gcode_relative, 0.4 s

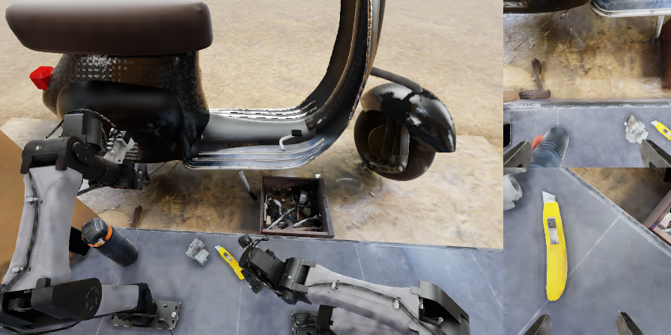R 135 -48 239, 41 35 -84, 66 -75 1, 55. L 278 308 464, 45 -3 -89, -1 -100 3, 92. Camera -87 -55 974, 65 4 -76, 6 -100 0

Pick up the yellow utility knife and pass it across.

T1 G91 G1 X-5.8 Y13.8 Z-11.5 A0.0 B-0.6 C1.8 S54.0
